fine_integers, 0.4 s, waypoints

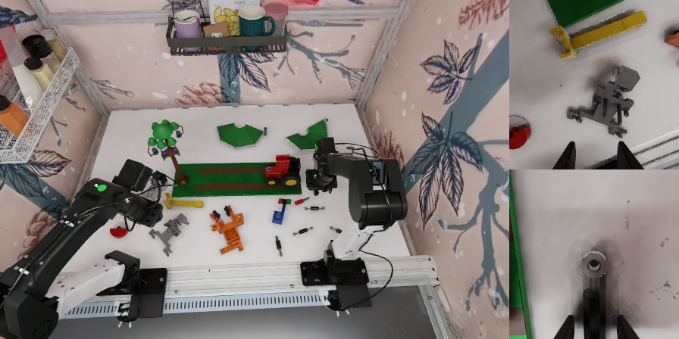R 312 -301 15, 26 0 -97, -4 -100 -1, 35. L 162 231 132, 23 -12 -97, -43 -90 1, 35. Camera -193 -48 893, 55 -3 -83, -4 -100 0
31176,-30078,1504,-31085,661,-4088,3512,16157,23063,13189,29802,-6672,3873,3496

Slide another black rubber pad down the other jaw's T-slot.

31937,-30091,1421,-31063,666,-4211,3527,16143,23067,13177,29802,-6672,3871,3528
